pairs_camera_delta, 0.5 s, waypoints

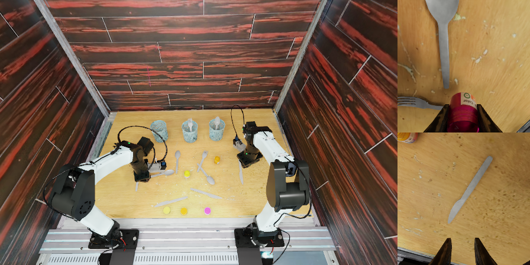R 232 158 870, 1 63 78, 88 -38 30, 28. L -263 224 880, 0 64 77, 28 74 -61, 32. Camera 881, -1 -62 -78

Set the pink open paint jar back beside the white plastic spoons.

R: position x=+0 y=+0 z=+0 grip=+1 | L: position x=+19 y=-53 z=+28 rotation rx=+0.5 ry=+0.1 rz=-0.1 grip=-3
